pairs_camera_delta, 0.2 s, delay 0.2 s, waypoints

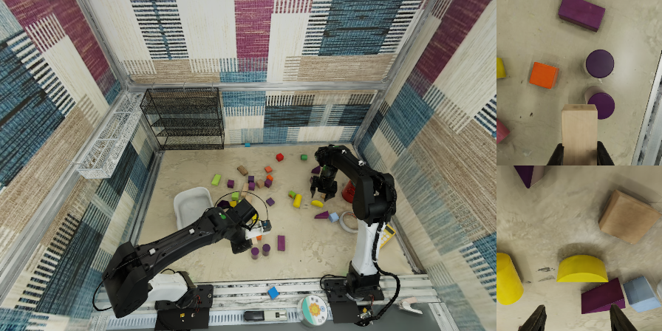R 318 143 942, -6 78 62, 94 25 -22, 53. L -4 282 775, 33 54 77, 24 75 -62, 24. Camera 889, -1 -63 -78

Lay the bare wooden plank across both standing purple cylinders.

R: position x=+4 y=+10 z=+12 grip=+15 | L: position x=+45 y=+17 z=+5 rotation rx=+0.0 ry=+0.2 rz=+0.3 grip=-24
